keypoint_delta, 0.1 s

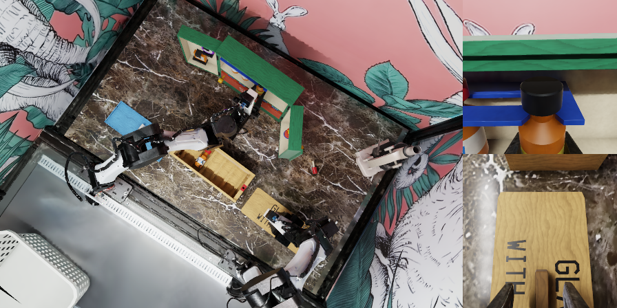R 151 1181 -89, -49 79 37, 60 0 80, 40. L 92 1052 343, 59 -6 80, 80 0 -59, 31. Camera 1229, 0 99 12, 100 0 0

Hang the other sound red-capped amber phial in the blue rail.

R500500500497500496503500503 L501502501491500505508501493
